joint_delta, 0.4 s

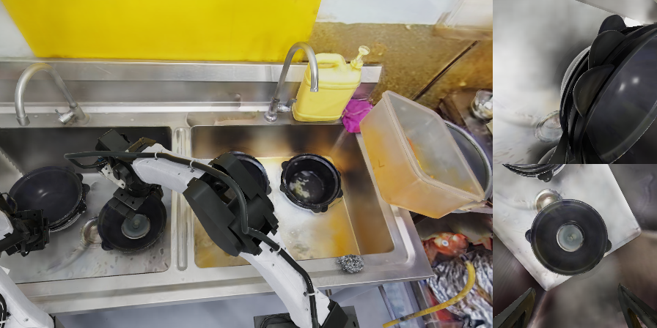R joints 46 143 110 -45 -2 -10, 361 150 225, 13 19 -97, 83 -56 0, 90. L joints 34 138 52 20 15 -63, 347 413 103, 47 2 -88, 88 7 47, 10. Camera -17 -1 1000, 51 -16 -84, -11 -99 12

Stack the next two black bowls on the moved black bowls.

R517624515593504494501 L499501498502490496490
